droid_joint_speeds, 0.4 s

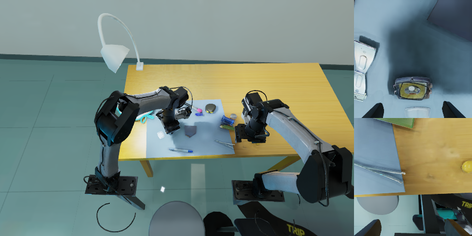R joints 15 74 53 -69 0 15, 189 -254 104, -1 1 -100, 1 -100 -1, 69. L joints -40 114 80 -57 0 21, 276 84 32, -2 3 -100, -87 -48 0, 68. Camera -160 31 873, 50 1 -86, 4 -100 1

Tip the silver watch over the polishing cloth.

[0.00, 0.00, 0.00, 0.00, 0.00, 0.00, 0.24, 0.00, 0.00, 0.00, 0.01, 0.00, 0.00, 0.26]
